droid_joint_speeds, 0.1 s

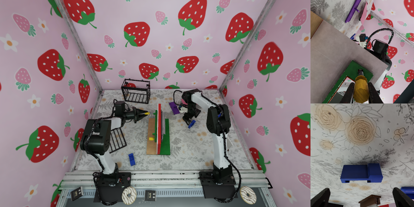R joints 16 130 109 -82 7 -26, 373 -220 60, -20 -19 -96, 68 -73 0, 91. L joints -4 102 48 22 67 -93, 376 121 153, 27 -94 -20, 57 -2 82, 19. Camera -117 65 878, 62 -1 -78, -1 -100 0

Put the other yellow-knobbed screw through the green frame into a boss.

[0.00, 0.00, 0.00, 0.00, 0.00, 0.00, 0.00, -0.05, 0.00, -0.02, 0.06, -0.03, -0.05, 0.94]
